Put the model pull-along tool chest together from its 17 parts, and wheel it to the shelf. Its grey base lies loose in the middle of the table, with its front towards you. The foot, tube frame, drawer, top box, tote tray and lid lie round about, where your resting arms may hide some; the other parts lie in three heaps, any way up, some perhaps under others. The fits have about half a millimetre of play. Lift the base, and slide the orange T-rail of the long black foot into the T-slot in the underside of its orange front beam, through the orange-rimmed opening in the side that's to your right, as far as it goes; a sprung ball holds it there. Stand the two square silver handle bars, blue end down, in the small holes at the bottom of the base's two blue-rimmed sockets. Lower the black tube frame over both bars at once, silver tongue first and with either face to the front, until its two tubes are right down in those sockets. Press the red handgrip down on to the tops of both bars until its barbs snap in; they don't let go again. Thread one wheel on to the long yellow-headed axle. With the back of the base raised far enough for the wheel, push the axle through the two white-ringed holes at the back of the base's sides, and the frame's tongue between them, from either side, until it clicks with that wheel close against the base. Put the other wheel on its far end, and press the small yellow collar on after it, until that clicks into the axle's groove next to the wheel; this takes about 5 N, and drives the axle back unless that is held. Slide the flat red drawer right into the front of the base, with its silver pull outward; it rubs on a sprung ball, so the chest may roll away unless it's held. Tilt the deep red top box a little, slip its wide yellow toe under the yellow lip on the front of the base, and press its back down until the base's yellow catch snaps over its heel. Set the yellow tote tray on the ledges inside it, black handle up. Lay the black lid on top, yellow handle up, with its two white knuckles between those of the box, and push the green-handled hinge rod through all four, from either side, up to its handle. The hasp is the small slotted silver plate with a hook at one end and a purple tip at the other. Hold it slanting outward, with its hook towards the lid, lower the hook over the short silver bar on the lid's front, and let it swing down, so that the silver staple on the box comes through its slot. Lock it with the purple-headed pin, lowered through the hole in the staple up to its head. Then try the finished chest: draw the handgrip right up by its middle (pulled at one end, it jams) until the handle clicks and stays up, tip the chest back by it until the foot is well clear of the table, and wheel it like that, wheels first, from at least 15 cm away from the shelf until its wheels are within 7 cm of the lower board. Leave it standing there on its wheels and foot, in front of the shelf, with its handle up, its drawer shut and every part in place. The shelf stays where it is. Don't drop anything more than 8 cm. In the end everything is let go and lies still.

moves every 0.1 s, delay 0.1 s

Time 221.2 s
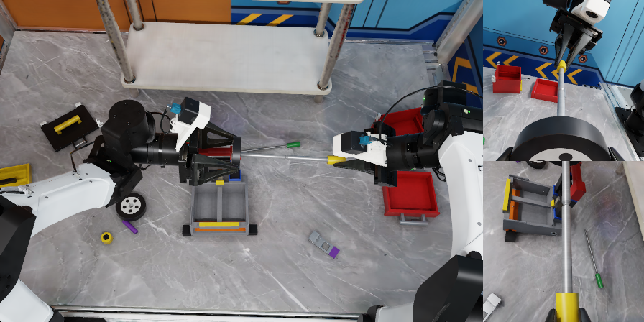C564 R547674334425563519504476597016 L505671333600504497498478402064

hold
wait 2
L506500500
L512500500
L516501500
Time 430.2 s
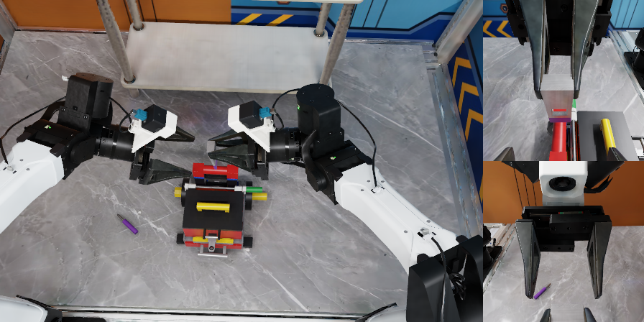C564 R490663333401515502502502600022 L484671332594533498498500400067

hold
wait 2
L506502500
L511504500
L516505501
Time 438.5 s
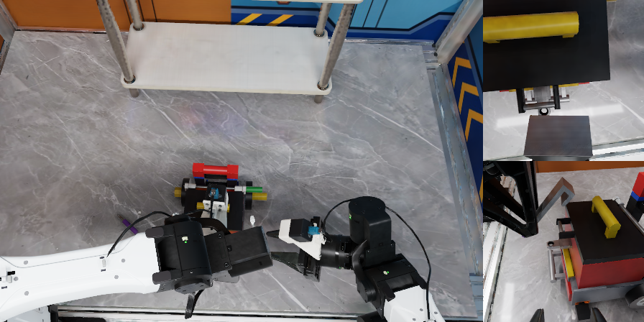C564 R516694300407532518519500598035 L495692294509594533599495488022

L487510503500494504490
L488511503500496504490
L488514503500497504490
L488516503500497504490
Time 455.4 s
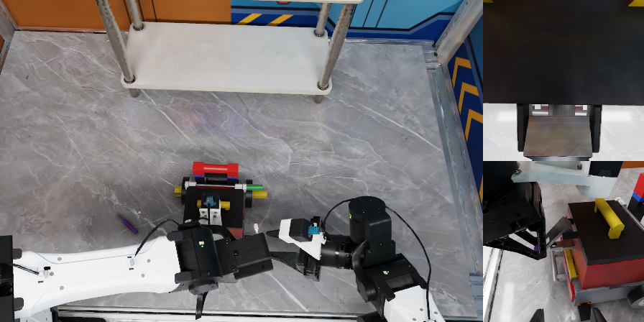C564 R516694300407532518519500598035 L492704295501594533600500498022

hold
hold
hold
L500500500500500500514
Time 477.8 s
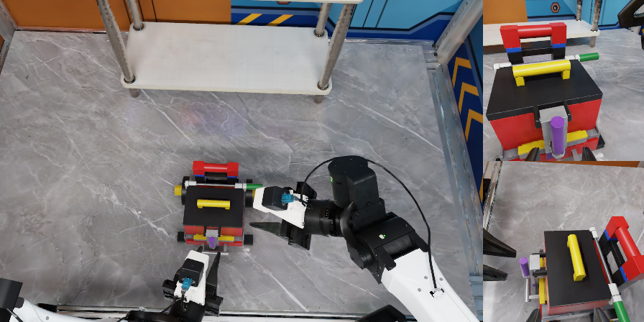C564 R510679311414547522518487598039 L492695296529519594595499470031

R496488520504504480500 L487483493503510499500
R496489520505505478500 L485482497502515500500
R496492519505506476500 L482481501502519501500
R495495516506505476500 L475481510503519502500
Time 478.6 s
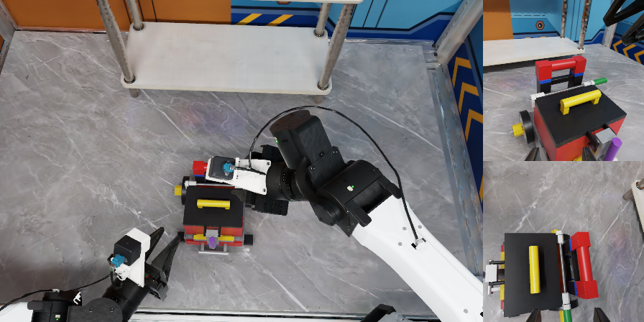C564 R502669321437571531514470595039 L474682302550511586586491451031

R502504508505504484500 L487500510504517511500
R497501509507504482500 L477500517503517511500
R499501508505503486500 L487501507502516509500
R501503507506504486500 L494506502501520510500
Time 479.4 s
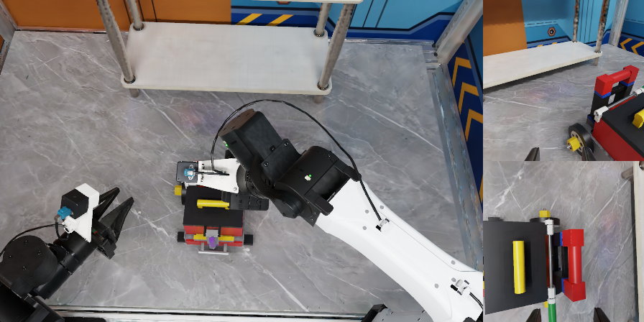C564 R498670324459582540506459591039 L453680319556513582583498444031

R502505509504504491500 L500480492505528500500
R499505509504503492500 L484478501505522500500
R498505507503502493500 L494476496507521500500
R499504507502502495500 L500475490510522500500
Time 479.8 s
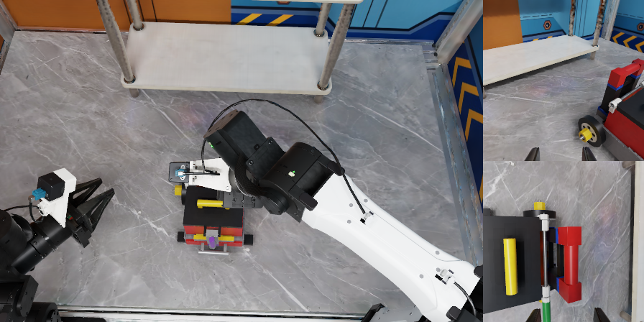C564 R498672326466584542505457590039 L445680322564517575577495436031

R500504506502502497500 L499475489511519501500
R500504506502501498500 L491479493510513501500
R499504506502501498500 L493481494509511502500
R499505506502501498500 L496485494508510502500
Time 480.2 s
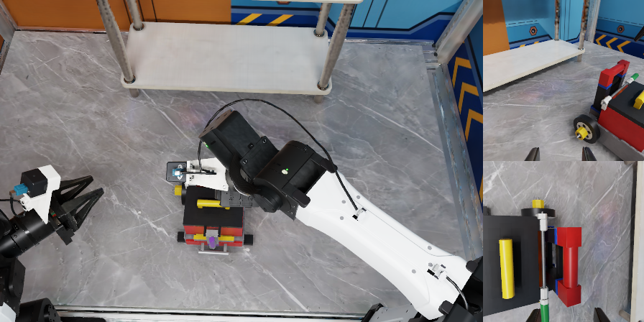C564 R497673327467584542504456590039 L441677321572513568569496427031

R499506506502501498500 L496487495506509501500
R499506506 L496489496505507501500
R499506506 L495489496504506501500
R500508506501501498500 L495489497504505501500
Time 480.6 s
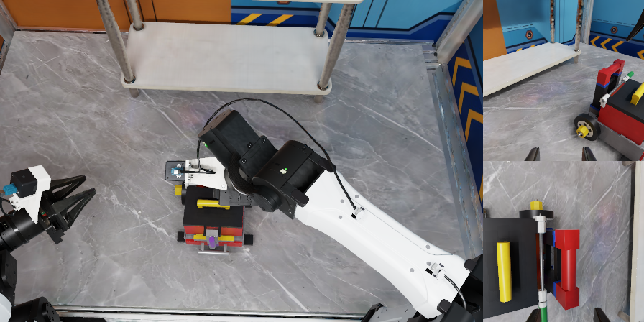C564 R497673327467584543504456590039 L439676321575512565566498425031

R500508506501501498500 L495490498504505501500
R501508505501501497500 L498491497503505501500
R501508504501501497500 L500492497503505501500
R501507504501501497500 L501491497504504501500
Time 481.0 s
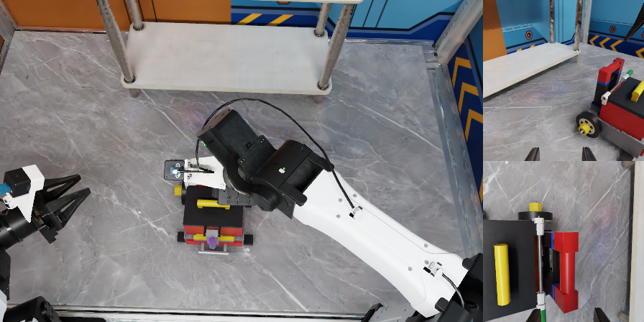C564 R496673328467584543504456590039 L437676321576512564564499424031

R502507504501501498500 L501491498503503500500
R502506504501501498500 L501491498503503500500
R502506503 L501491499503503500500
R501503502 L501492499502502500500
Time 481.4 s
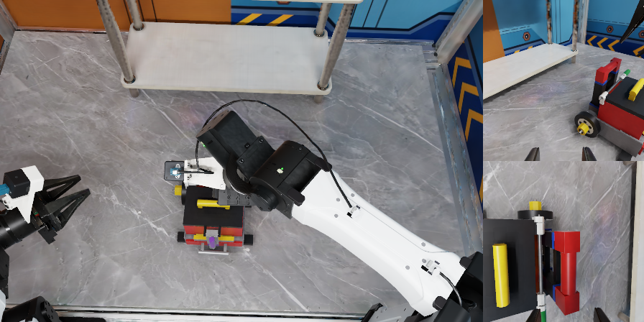C564 R497675328468584543504456589039 L437675320577511563563500422031

R500501502 L501495500
L500498500
hold
hold
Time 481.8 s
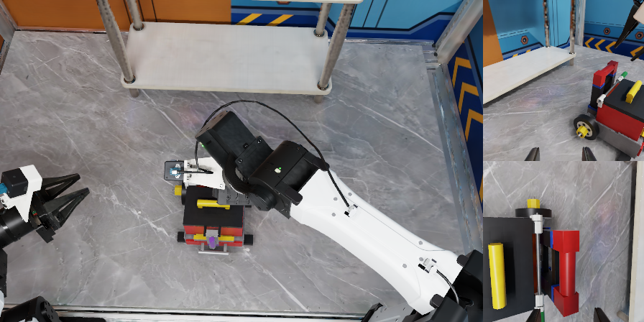C564 R497675329469584544504455589039 L437674320578510562562501421031

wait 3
R496510506
R493518510
R492522512
R493522512
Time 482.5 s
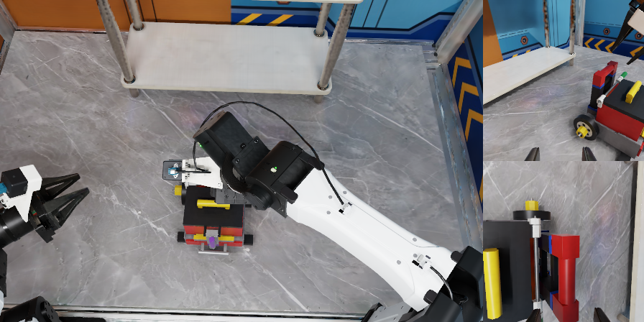C564 R496678330469584544504455589039 L437673320578510562562501421031

R493516512501500501500
R494512510
R495509508
R496508506
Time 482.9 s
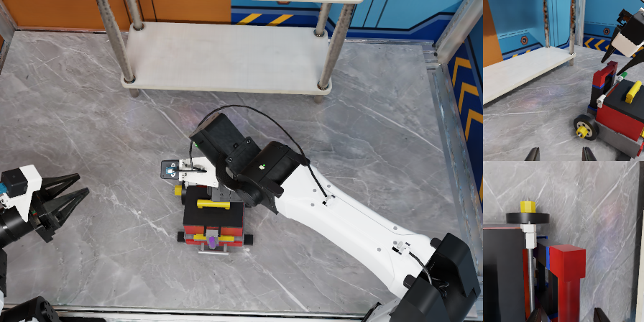C564 R494684333470584544504455589039 L437673320578510562562501421031

R496508506
R497509505
R498511505
R498511504
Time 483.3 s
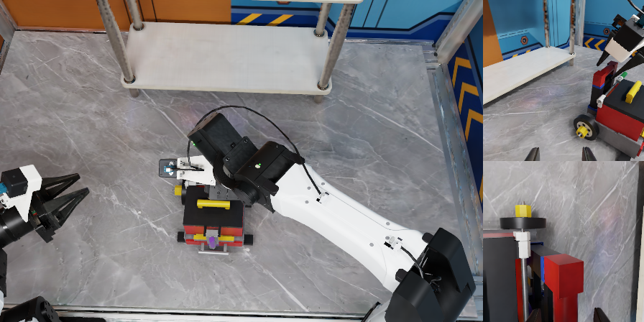C564 R493686335469584545504454589039 L437673320578510562562501421031

R498508503
R499505502
R500503501
R500503501
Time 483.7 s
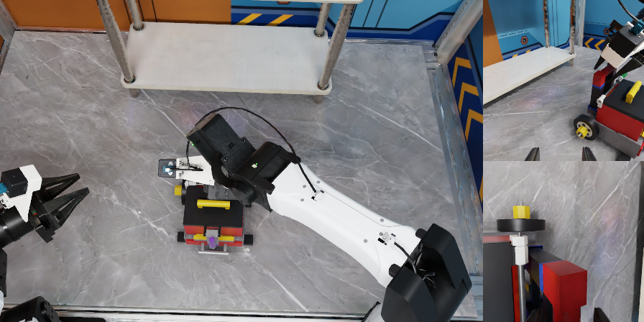C564 R492688336469584545504454589039 L437673320578510562562501421031

R501503500
R501503500
R501503499
R500502499
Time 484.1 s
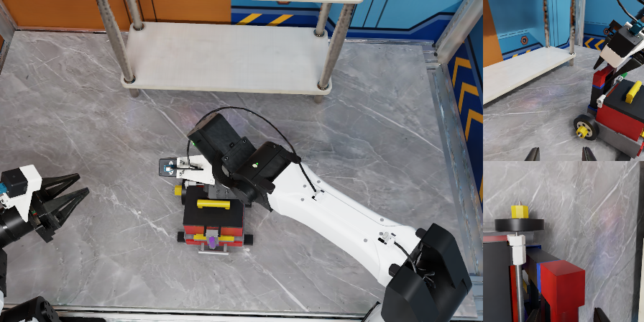C564 R492688336469584545504454589039 L437673320578510562562501421031

R499502499
hold
hold
R500500500500500500495
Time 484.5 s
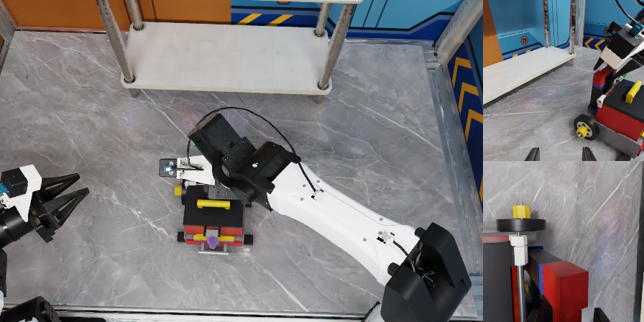C564 R492689336469584544504454589039 L437673320578510562562501421031

R500500500500501500495
R500499500501500500495
R500500500501501500495
R500499500501501500495
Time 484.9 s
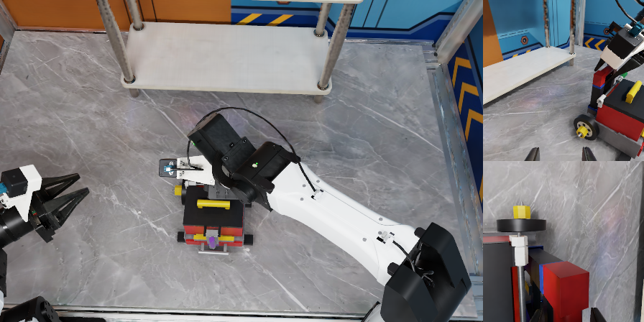C564 R492689336469584544504454589033 L437673320578510562562501421031

R500498500501500500495
R500498501501501500495
R500498500500501500495
R500498500500501500495
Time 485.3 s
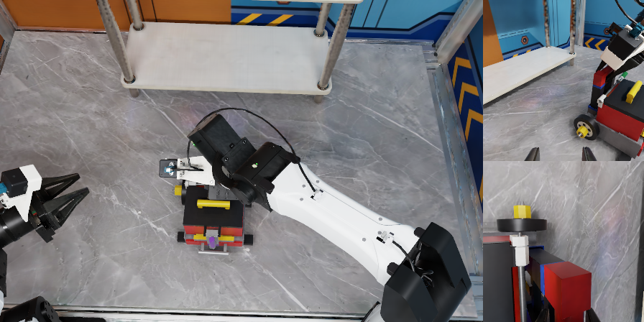C564 R492689336469584544504455589027 L437674320578510562562501421031

R501498501500501500495
R501498501500500500495
R500498500500500500495
R500498500500500500495
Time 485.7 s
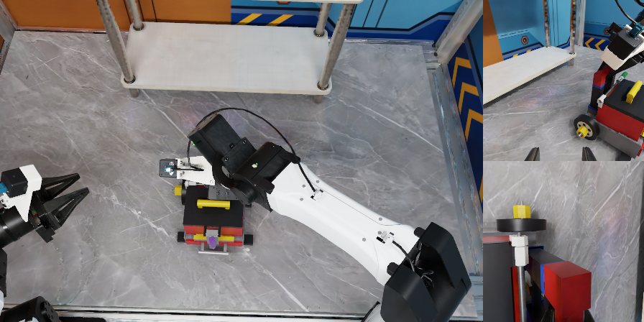C564 R492689336469584544504455589020 L437674320578510562562501421031

R500498500500500500495
R500498500500500500495
R500498500500500500495
R500498500500500500495
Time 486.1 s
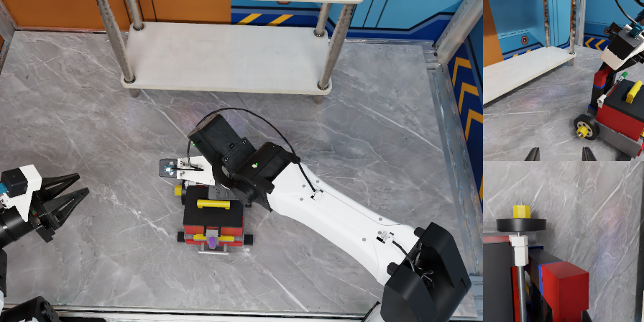C564 R492689336469584544504455589018 L437674320578510562562501421031

R500493501504500500509
R499488501508500500500
R500483502515500500500
R499479502522499501500
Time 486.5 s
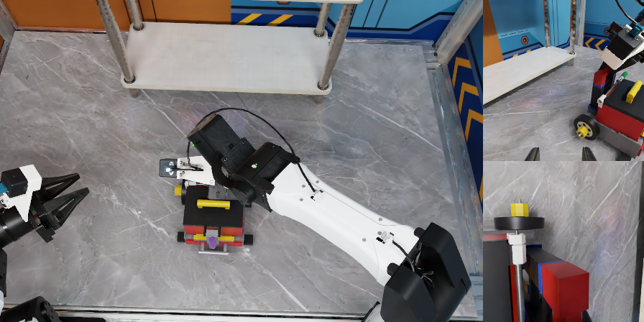C564 R492689337471583547504452588018 L437674320578510562562501421031

R500476502528499501500
R499473505531500502500
R498469507533500502500
R497466509534500504500
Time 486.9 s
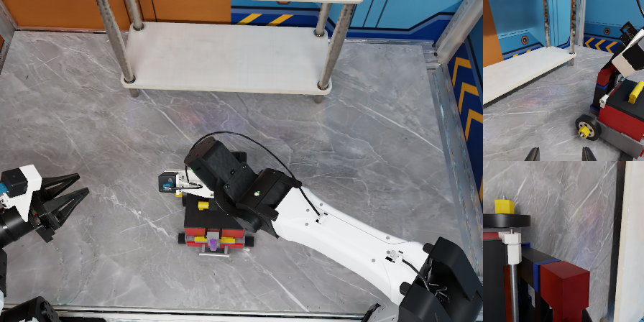C564 R493687335472573562501435576018 L437674320578510562562501421031

R497464510534500505500
R499466510534501504500
R498462511536502505500
R499458512537502506500
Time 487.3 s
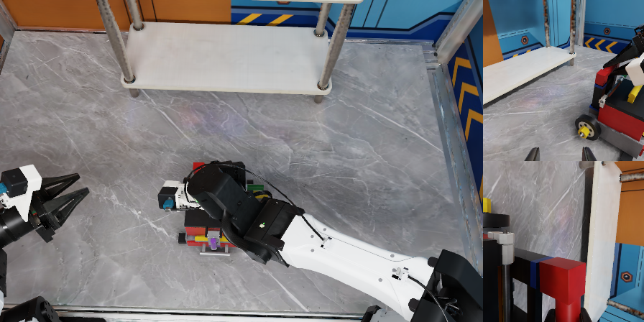C564 R492684335471556578497418558017 L437674320578510562562501421031

R500453511535503507500
R500448510533503508500
R501442509526503509500
R502442508519504509500
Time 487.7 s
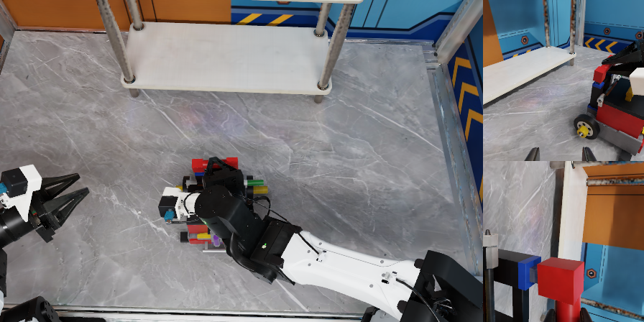C564 R492681337471536589493407536018 L437674320578510562562501421031

R503451505513503509500
R502459503510502509500
R501466502508502508500
R501471502507502508500
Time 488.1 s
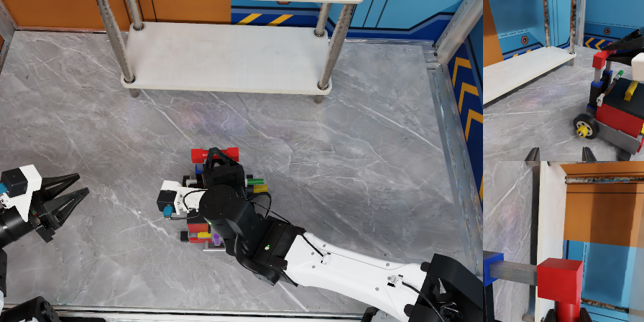C564 R492675338471528591495404528018 L437674320578510562562501421031

R500473502507502508500
R501473502507502508500
R500475502506501507500
R500479501505501506500
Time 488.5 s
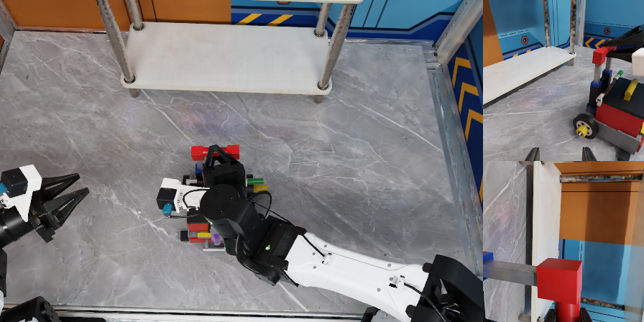C564 R493672338471525592497403526018 L437674320578510562562501421031

R499487500503500504500
R499490501502500504500
R498491501502500504500
R499492500502500504500
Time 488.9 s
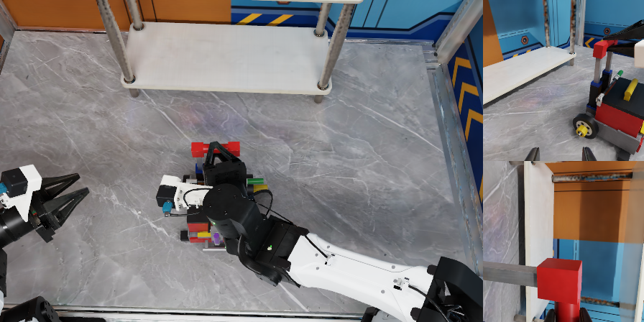C564 R493669338471523593499403523018 L437674320578510562562501421031

R499494500
R499497500
hold
hold
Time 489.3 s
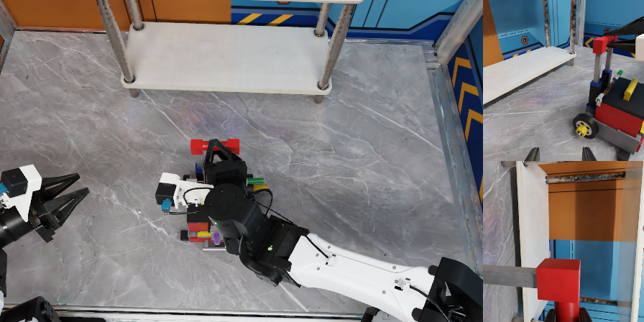C564 R493668339471521593501402522018 L437674320578510562562501421031

hold
R500500500499500500490
hold
R499500500500500500490
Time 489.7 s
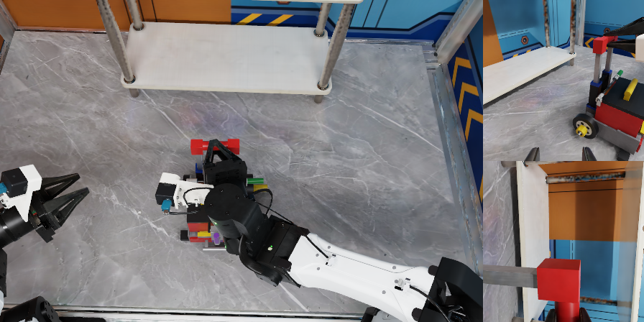C564 R493668339471521593501402522016 L437674320578510562562501421031

R499500500500500500491
R500500500499500500491
hold
hold
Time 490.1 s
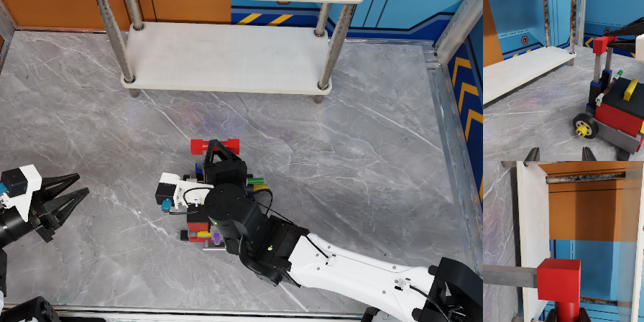C564 R493668339471521593501402522016 L437674320578510562562501421031

R500503499494496500490
R501506497489493500490
R501506502486494501490
R501507507486496501490
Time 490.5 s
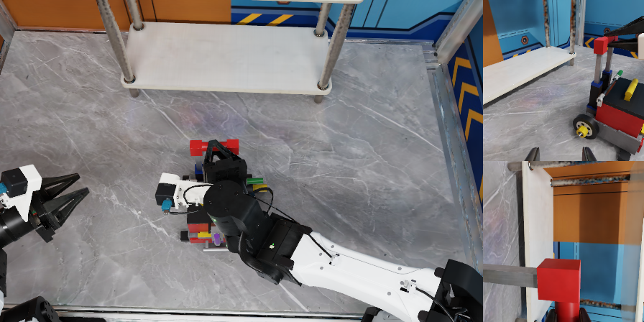C564 R492668338469525591501404527016 L437674320578510562562501421031

R500506511487499501490
R500507513488500501490
R499507514489501500490
R498506516489502501490
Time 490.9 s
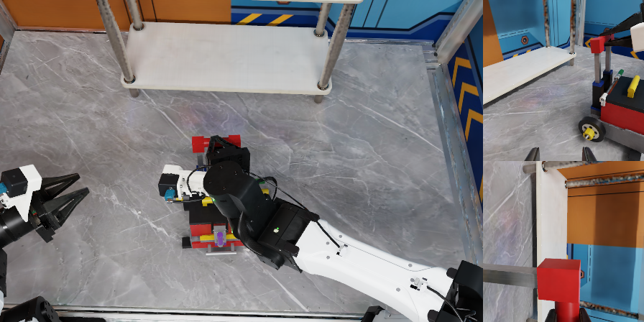C564 R493669341468536588500408538016 L437674320578510562562501421031

R499507516489501501490
R499507516489501501490
R499507514489500502490
R498507512490500501490
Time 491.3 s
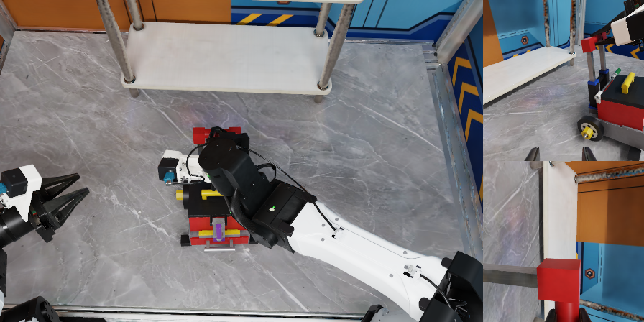C564 R493670346470544584501412547016 L437674320578510562562501421031

R498506510491499501490
R498506509492499502490
R498506509492499502490
R498505510492499502490
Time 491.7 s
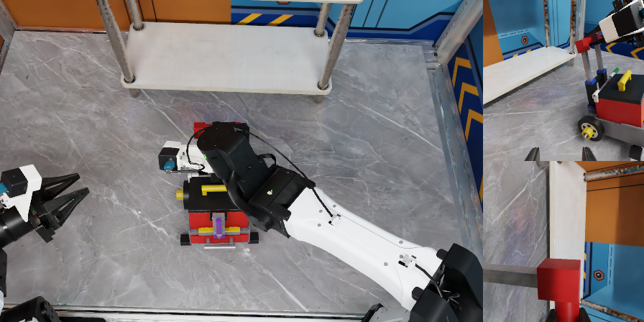C564 R493671349470550581501415553016 L437674320578510562562501421031

R498505508493499502490
R498504505495499502490
R498503502496499502490
R498503502497499502490
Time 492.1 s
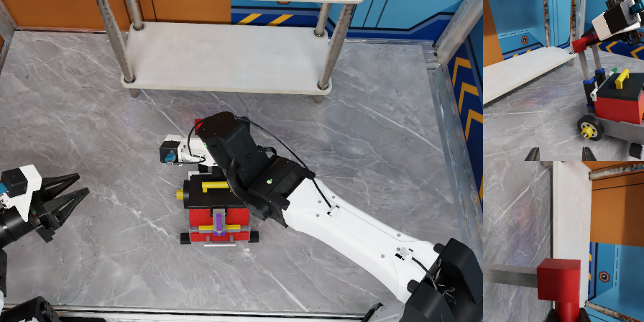C564 R493671351470554579501417556016 L437674320578510562562501422031

R498503502497500502490
R498503503
R498503502
R498502501
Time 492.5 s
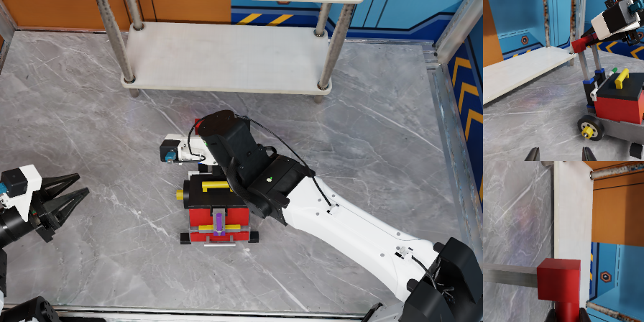C564 R493671351470554578501418557016 L437674320578510562562501422031

R498502500
R498502499
R498502499
R498502499
R498502499
R498502499
R498502499
R497502511
R497502524
R496501534
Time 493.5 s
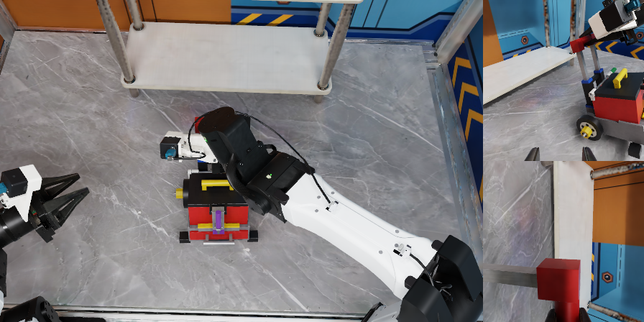C564 R493672353470555578502419558016 L437674320578510562562501422031

R496501537
R495501535501497499490
R494501534501496498490
R493501534501496498490
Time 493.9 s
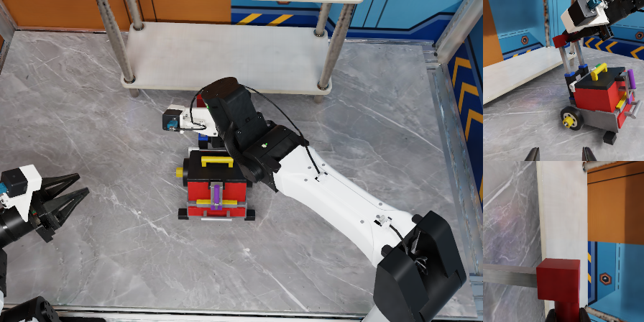C564 R494672366471555578505419559016 L437674320578510562562501422031

R493502534501496498490
R494502533501496498490
R494502532500496498490
R494503532500496497490
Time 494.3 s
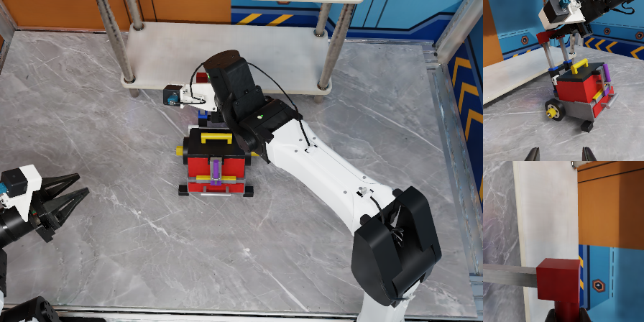C564 R493671378471554579505419558016 L437674320578510562562501422031

R494503532500496497490
R495504528499496497490
R496504523499496497490
R496505518499496497490
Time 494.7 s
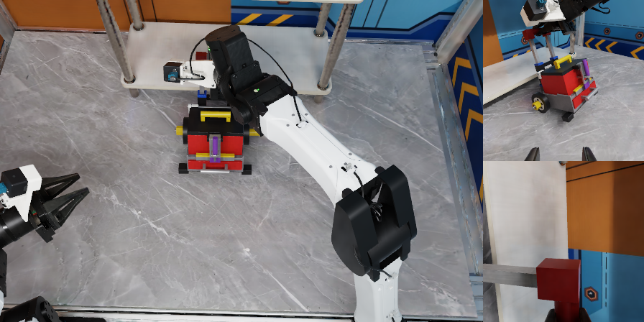C564 R492671391471553579505418557016 L437674320578510562562501422031

R497505509498496497490
R498506506498497496490
R498506505498497496490
R499506506499497496490
